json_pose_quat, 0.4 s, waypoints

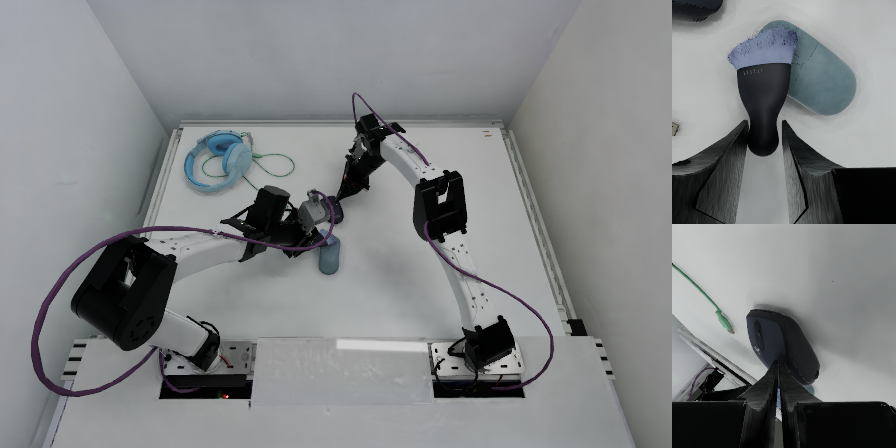R 438 7 40, -10 61 -78, -17 -79 -59, 0. L 278 87 65, 34 -63 -70, -88 -47 -1, 25. Camera -110 13 856, 49 0 -87, 0 -100 0
{"right": {"position": [0.438, 0.007, 0.040], "rotation": [0.321, -0.942, 0.067, 0.075], "gripper": 0.000}, "left": {"position": [0.278, 0.087, 0.065], "rotation": [0.195, 0.789, -0.476, 0.336], "gripper": 0.025}}

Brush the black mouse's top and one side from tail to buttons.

{"right": {"position": [0.431, -0.001, 0.012], "rotation": [0.277, -0.955, 0.072, 0.083]}, "left": {"position": [0.304, 0.086, 0.072], "rotation": [0.185, 0.792, -0.469, 0.344], "gripper": 0.000}}
